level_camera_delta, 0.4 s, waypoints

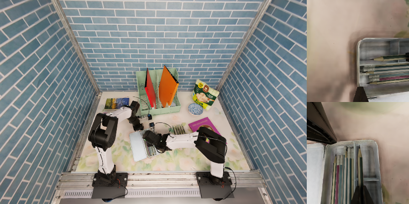R -4 848 376, -25 78 58, 95 9 29, 5. L -74 845 440, 39 92 -5, 31 -18 -93, 0. Camera 885, 1 77 64, 100 -1 0

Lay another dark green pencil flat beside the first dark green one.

R506472504500500500495 L497510497498500502500
